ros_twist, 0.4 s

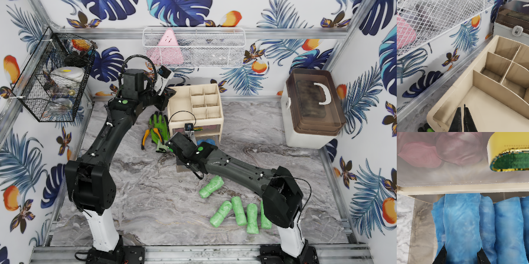R 358 53 142, 60 11 -79, 9 -99 -6, 27. L 530 113 295, 63 -64 -44, -73 -68 -4, 5. Camera -86 26 944, 56 -1 -83, -1 -100 1

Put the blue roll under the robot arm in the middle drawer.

right_twist: {linear: {x: -0.002, y: -0.001, z: 0.000}, angular: {x: -0.01, y: 0.02, z: 0.00}}
right_gripper: {position: 0.041}
left_twist: {linear: {x: 0.000, y: 0.000, z: 0.000}, angular: {x: 0.00, y: 0.00, z: 0.00}}
left_gripper: {position: 0.005}
